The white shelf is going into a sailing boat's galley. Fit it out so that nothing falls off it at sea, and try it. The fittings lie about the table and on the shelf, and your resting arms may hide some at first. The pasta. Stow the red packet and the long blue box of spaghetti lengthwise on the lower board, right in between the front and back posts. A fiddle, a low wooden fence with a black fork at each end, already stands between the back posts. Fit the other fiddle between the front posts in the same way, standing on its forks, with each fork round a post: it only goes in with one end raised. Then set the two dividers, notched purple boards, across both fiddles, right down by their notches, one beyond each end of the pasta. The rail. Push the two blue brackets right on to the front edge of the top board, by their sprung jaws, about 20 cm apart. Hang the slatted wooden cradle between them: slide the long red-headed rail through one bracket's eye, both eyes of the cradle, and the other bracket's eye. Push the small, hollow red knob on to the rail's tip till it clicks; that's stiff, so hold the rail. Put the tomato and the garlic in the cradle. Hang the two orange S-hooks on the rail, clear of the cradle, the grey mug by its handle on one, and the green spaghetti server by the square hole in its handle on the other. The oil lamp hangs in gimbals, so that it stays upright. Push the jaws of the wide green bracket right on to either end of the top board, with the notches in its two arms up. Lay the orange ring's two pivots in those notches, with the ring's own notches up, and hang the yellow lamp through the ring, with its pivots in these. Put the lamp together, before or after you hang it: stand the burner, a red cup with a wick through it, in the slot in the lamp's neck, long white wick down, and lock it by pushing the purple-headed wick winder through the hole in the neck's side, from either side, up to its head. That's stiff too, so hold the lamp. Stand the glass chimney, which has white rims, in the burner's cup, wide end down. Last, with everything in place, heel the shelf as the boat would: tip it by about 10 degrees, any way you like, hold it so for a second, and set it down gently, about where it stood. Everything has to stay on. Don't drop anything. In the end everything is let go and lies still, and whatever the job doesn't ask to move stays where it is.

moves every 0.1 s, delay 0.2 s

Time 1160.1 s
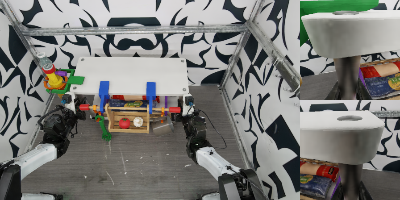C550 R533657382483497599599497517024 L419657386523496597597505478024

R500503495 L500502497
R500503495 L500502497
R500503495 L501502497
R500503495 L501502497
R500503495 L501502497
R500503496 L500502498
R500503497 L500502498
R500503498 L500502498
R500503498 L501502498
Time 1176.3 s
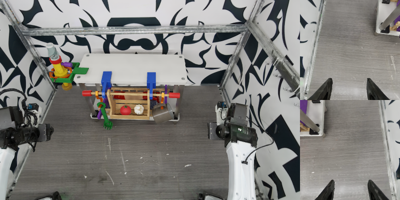C550 R568668349503583556600499496055 L387666347493581559599501510055

R500499499500503502500 L500504498
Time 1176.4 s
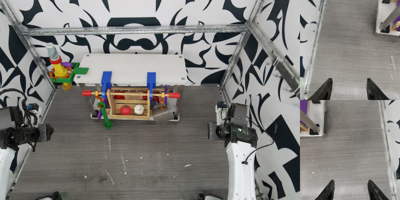C550 R568668349503583556600499496055 L387666347493581559599501510055

done
